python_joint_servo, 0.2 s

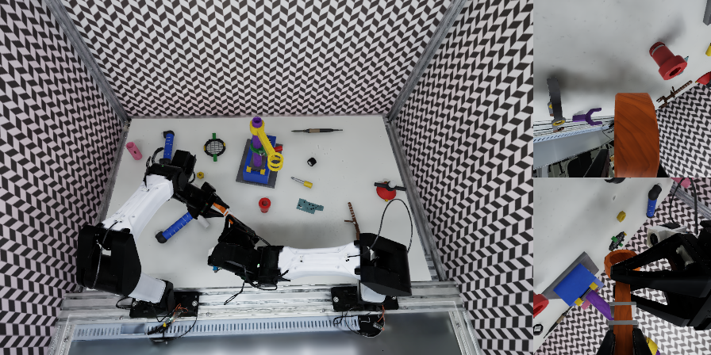R joints 80 99 63 -4 53 -91, 206 97 170, 87 31 -39, 10 66 75, 14. L joints -13 89 65 -60 43 -58, 249 129 139, -10 -68 -73, 71 -56 42, 28. Camera -92 19 943, 49 -3 -87, -3 -100 2
right.servo_j([1.403, 1.732, 1.095, -0.062, 0.931, -1.596])
right.gripper.move(0.014)
left.servo_j([-0.224, 1.561, 1.130, -1.054, 0.744, -1.021])
left.gripper.move(0.028)

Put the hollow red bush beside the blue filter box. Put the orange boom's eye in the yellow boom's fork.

right.servo_j([1.404, 1.731, 1.091, -0.063, 0.932, -1.595])
right.gripper.move(0.000)
left.servo_j([-0.192, 1.563, 1.192, -1.146, 0.749, -0.955])
left.gripper.move(0.029)
